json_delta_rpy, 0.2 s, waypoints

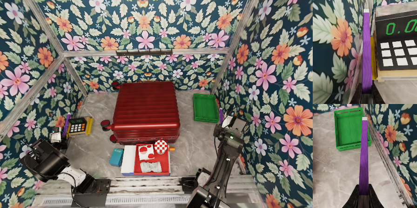R 234 -431 218, 66 -24 -71, -35 -94 0, 14. L 277 549 78, 85 21 -49, 14 -97 -18, 14. Camera -135 -72 897, 64 0 -77, -2 -100 -2

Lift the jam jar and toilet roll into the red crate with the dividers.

{"right": {"position": {"x": 0.0, "y": -0.2, "z": -0.1}, "rotation": {"roll": 0.0, "pitch": 0.1, "yaw": -0.1}, "grip": 0.00}, "left": {"position": {"x": -0.5, "y": -4.6, "z": -11.3}, "rotation": {"roll": -0.5, "pitch": 0.0, "yaw": 0.5}, "grip": 0.00}}
